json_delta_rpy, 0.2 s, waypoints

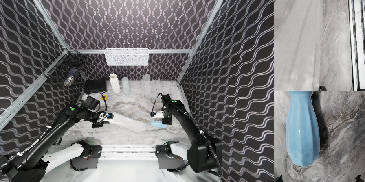R 218 -279 115, 8 -5 -100, 99 -5 9, 84. L 151 141 192, 1 -52 -85, -100 -1 0, 4. Camera -55 -60 800, 63 0 -78, 0 -100 0

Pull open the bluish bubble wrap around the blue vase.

{"right": {"position": {"x": -27.0, "y": -4.9, "z": -1.8}, "rotation": {"roll": -1.4, "pitch": 5.3, "yaw": -0.1}, "grip": 0.88}, "left": {"position": {"x": -2.7, "y": 0.9, "z": -1.0}, "rotation": {"roll": 0.1, "pitch": 1.2, "yaw": 0.2}, "grip": 0.00}}
